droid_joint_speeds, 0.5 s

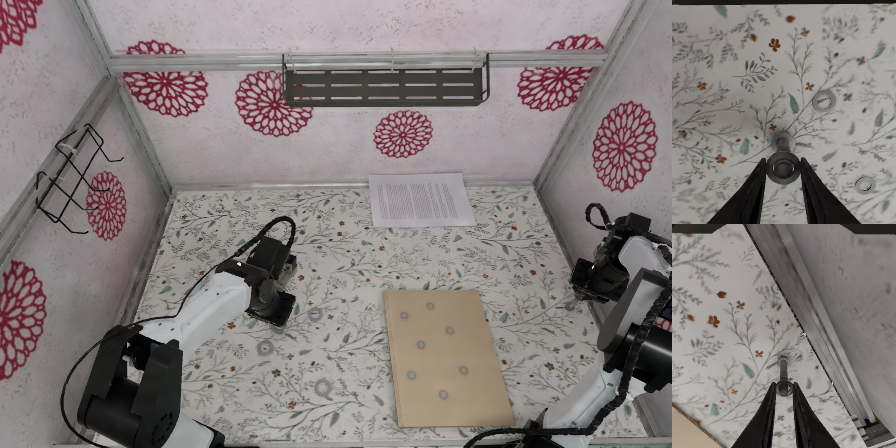R joints -33 108 80 -52 0 -1, 331 -512 69, 16 -10 -98, -52 -85 1, 18. L joints -21 88 57 -44 0 0, 290 191 76, 25 -9 -96, -38 -93 -1, 36. Camera -123 56 882, 64 0 -77, -1 -100 -1

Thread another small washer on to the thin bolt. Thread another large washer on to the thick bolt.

[0.00, 0.06, -0.01, 0.05, 0.00, 0.00, 0.87, 0.00, 0.09, 0.00, 0.05, 0.00, 0.00, 0.69]
